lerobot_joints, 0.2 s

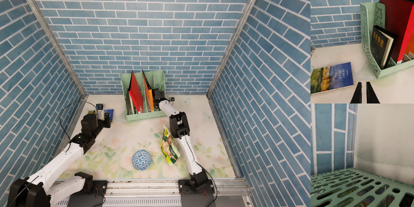R joints 22 155 134 -25 31 99, 646 -139 50, 74 -26 -62, -66 -11 -74, 91. L joints -16 61 38 2 -8 -3, 358 223 226, 92 -13 -36, -14 -99 0, 8. Camera -119 -56 899, 64 -2 -77, -1 -100 2
{"right_j1.pos": 22.0, "right_j2.pos": 154.5, "right_j3.pos": 133.9, "right_j4.pos": -25.0, "right_j5.pos": 31.5, "right_j6.pos": 98.9, "right_grip.pos": 100, "left_j1.pos": -16.2, "left_j2.pos": 61.2, "left_j3.pos": 37.9, "left_j4.pos": 2.2, "left_j5.pos": -7.6, "left_j6.pos": -3.0, "left_grip.pos": 9}

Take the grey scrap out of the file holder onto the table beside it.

{"right_j1.pos": 21.9, "right_j2.pos": 155.9, "right_j3.pos": 134.7, "right_j4.pos": -26.1, "right_j5.pos": 31.3, "right_j6.pos": 99.0, "right_grip.pos": 100, "left_j1.pos": -16.2, "left_j2.pos": 61.2, "left_j3.pos": 37.9, "left_j4.pos": 2.2, "left_j5.pos": -7.6, "left_j6.pos": -3.0, "left_grip.pos": 9}
